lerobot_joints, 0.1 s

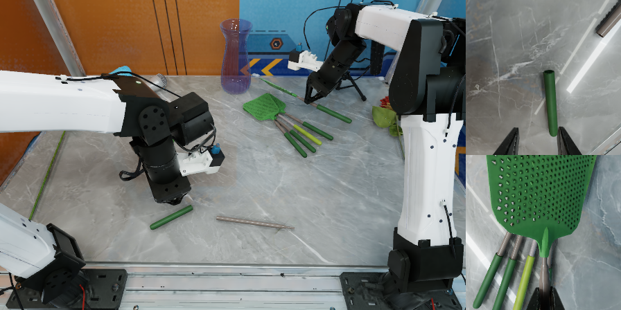R joints 5 130 118 -67 -18 -44, 477 -208 96, 16 33 -93, 79 -61 -8, 9. L joints -51 81 55 -60 -5 13, 165 128 75, 11 1 -99, -89 -45 -10, 33. Camera -157 -1 541, 68 1 -73, 1 -100 0
{"right_j1.pos": 5.0, "right_j2.pos": 130.0, "right_j3.pos": 117.8, "right_j4.pos": -66.8, "right_j5.pos": -18.0, "right_j6.pos": -44.3, "right_grip.pos": 9, "left_j1.pos": -51.0, "left_j2.pos": 81.5, "left_j3.pos": 54.7, "left_j4.pos": -60.2, "left_j5.pos": -5.2, "left_j6.pos": 12.8, "left_grip.pos": 35}

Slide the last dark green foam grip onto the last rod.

{"right_j1.pos": 5.3, "right_j2.pos": 133.3, "right_j3.pos": 113.7, "right_j4.pos": -58.9, "right_j5.pos": -13.5, "right_j6.pos": -46.1, "right_grip.pos": 0, "left_j1.pos": -47.7, "left_j2.pos": 82.6, "left_j3.pos": 53.1, "left_j4.pos": -61.8, "left_j5.pos": -0.3, "left_j6.pos": 10.7, "left_grip.pos": 34}
